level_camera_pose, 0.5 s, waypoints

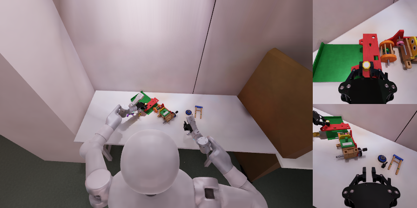R 208 938 592, -22 41 89, 92 -21 33, 14. L -108 1023 826, 56 51 65, 72 9 -69, 18. Camera 1109, -1 78 63, 100 1 0
R552735398478541589592479533014 L473756456556551565572509431018

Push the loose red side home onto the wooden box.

R546736398473533590582459540019 L473739446557550565572507431004
